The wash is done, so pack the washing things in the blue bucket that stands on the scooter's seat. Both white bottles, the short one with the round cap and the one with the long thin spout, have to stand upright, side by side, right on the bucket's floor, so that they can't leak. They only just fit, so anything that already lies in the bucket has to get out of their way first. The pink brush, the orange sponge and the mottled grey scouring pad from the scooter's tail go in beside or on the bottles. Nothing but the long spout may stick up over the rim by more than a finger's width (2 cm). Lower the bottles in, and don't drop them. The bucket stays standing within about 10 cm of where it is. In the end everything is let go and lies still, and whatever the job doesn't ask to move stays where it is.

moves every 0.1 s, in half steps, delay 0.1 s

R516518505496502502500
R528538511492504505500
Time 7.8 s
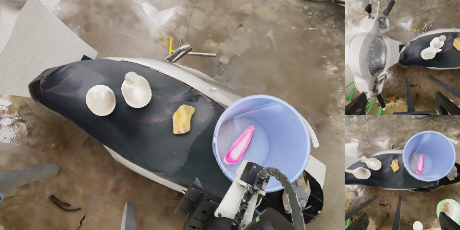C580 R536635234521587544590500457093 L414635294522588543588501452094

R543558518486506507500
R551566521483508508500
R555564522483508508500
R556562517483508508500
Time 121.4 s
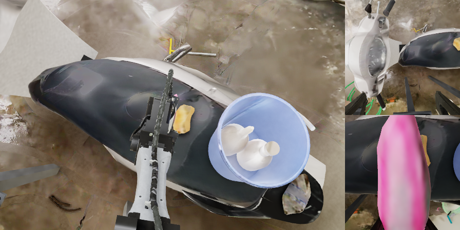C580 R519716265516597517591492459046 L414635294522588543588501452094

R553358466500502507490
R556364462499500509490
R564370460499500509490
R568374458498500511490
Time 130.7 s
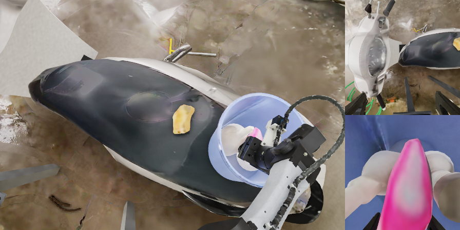C580 R579712250496600508588507453060 L414635294522588543588501452094

R501444503
R501426506
R503410502
R501402498
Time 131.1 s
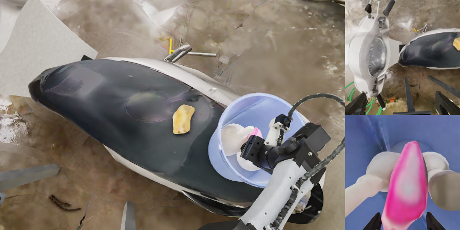C580 R581706251497600508588507453060 L414635294522588543588501452094

R503392488501502498500
R506386480502502497500
R516384465506500494500
R531380449510500492500
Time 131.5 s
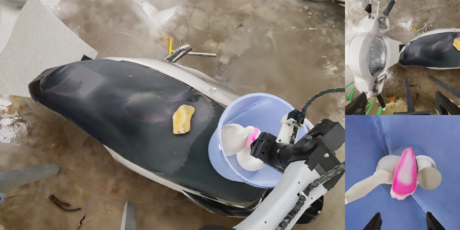C580 R583693252499599510588506453060 L414635294522588543588501452094

R541396436512500489500
R544412433515500488500
R541438436515498488500
R545452441516496486500
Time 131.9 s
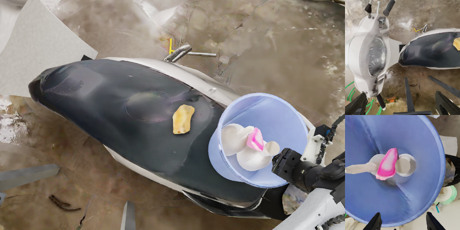C580 R592679240507599516587502450060 L414635294522588543588501452094

R550472444517494485505
R554484447518494483505
R557496449518492480509
R561500454517492478507
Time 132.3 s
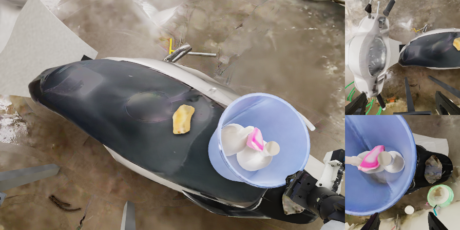C580 R599679229511597520587501450068 L414635294522588543588501452094

R563506458516492479510
R564510460516494479507
R563518462515494481510
R558532462513494484507
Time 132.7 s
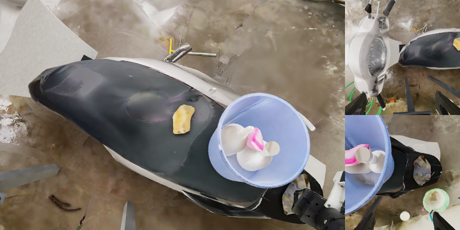C580 R608683219518595524587497450080 L414635294522588543588501452094

R558540466510494485509
R557552470509494489506
R552570474506494494506
R549586477504494501500
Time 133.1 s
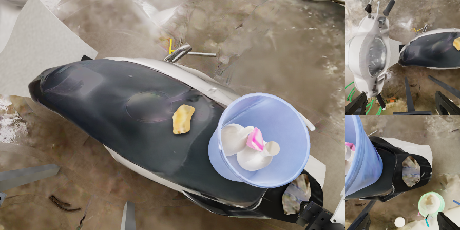C580 R614686213523593527587492451090 L414635294522588543588501452094

R544596481504496505500
R540596486506496506500
R540592493507496504500
R543584499506498502500
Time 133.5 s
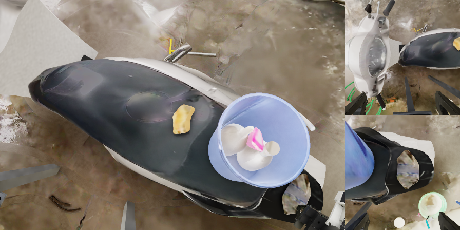C580 R620703208519595526587496451092 L414635294522588543588501452094

R542580508506498502500
R539580513505498503500
R528560511505498503500
R522556514505498503500
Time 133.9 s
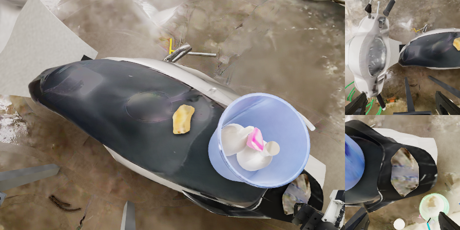C580 R624713208517595526587498451092 L414635294522588543588501452094

R516550515505498503500
R520550518506498502500
R514550516505498503500
R509546515505498503500
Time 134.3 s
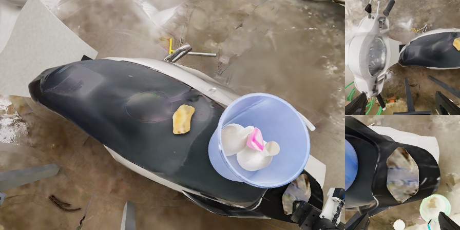C580 R626720208516595526587499451092 L414635294522588543588501452094

R509538515
R511532517
R510530518
R507532519
